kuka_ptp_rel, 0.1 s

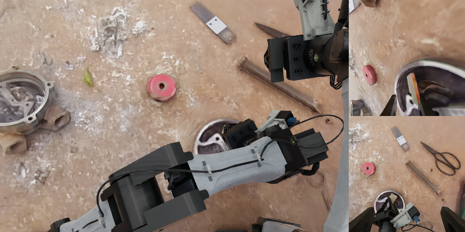R joints -11 82 94 -76 -13 -17, 313 -221 277, 47 13 -87, 18 -98 -6, 92. L joints -69 126 95 -61 -39 -15, 242 -146 49, 58 25 -77, -62 -48 -62, 29. Camera 0 -3 854, 33 -2 -94, -1 -100 2

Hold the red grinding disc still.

R: PTP_REL {A1 0.00, A2 -0.02, A3 -0.05, A4 0.01, A5 0.00, A6 0.00}
R: GRIP(92.2)
L: PTP_REL {A1 -0.70, A2 -0.30, A3 0.87, A4 -1.34, A5 -0.02, A6 -0.84}
L: GRIP(40.3)
